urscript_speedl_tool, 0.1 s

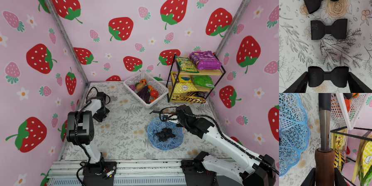R 244 711 398, -5 70 72, 6 -71 70, 30. L -292 843 450, -19 98 8, 54 4 84, 64. Camera 885, 0 77 63, 100 0 0

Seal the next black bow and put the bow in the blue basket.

speedl(in_tool([-0.006, 0.001, -0.001, 0.00, 0.00, 0.00]), a=5) # right
rq_move(223) # right
speedl(in_tool([-0.112, 0.134, -0.092, -0.43, 0.18, 1.35]), a=5) # left
rq_move(106) # left
